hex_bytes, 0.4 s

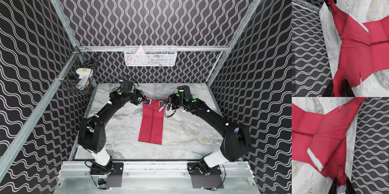R 146 690 515, -50 64 58, -12 -72 69, 11. L -14 674 532, 66 61 44, -25 73 -64, 12. Camera 895, 0 78 62, 100 0 0

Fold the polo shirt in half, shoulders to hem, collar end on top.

98E5F36867397B0785FFF985A0F67E8BA7B886DFFF
